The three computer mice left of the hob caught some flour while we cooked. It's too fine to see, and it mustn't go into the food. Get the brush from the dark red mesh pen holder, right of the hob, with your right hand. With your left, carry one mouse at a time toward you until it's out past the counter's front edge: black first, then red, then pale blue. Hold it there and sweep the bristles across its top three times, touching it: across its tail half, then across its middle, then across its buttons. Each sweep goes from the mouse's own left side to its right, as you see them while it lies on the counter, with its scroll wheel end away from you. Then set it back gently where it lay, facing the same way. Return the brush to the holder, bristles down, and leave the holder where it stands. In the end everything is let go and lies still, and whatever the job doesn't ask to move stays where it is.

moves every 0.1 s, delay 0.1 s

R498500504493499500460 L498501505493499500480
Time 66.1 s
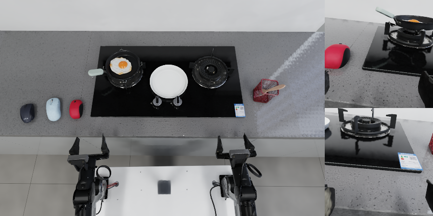C569 R565711298500523597600493502100 L418706300497512599600499504100

R496499508487498500460 L497503511485498499480
R496501520481498500476 L496503524480498499491
R497496531480499501495 L497496535480499499500
R507477536484504503500 L484476538493494502500
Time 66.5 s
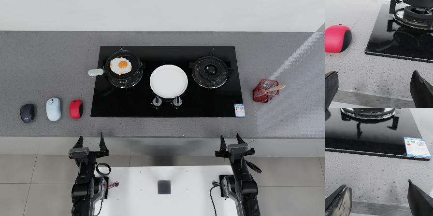C569 R564716300498542591600495505061 L417712304495534594600500506080

R516460536489509504500 L470458537505489506500
R520455531493510505500 L464452532510488508500
R520461526494509505500 L466454528510490509500
R521461526493507506500 L463454528510492510500
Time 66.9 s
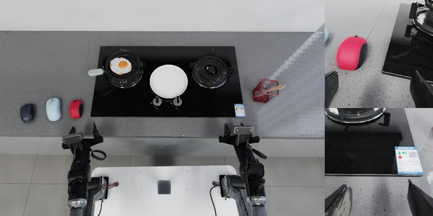C569 R569706311504555583600501495061 L407704314480536591598505519080

R524458528493507507500 L457452529510491511500
R524459528494506507500 L456454527510493509500
R522463525496504507500 L459457525509495508500
R519468521497503507500 L466463522507498506500
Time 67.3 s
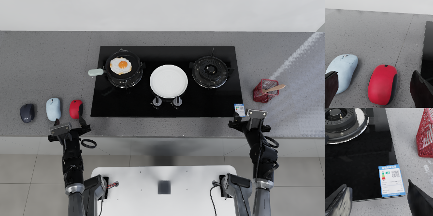C569 R577695319507562578599508485061 L392695321466528590594515531080

R520471521497501508500 L465468519506498505500
R521472521497501508500 L462472517505497505500
R520473520498500508500 L462474515505497504500
R522477519498499509500 L459478512503497503500
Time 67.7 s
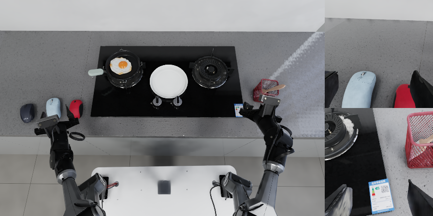C569 R585690325505567574597514481061 L382692326463527589593519533080

R524478518499498510500 L456479509503497502500
R523479517499497511500 L457481507503497502500
R523481515500497511500 L457485502502497501500
R524481514501496512500 L455488499501497500500
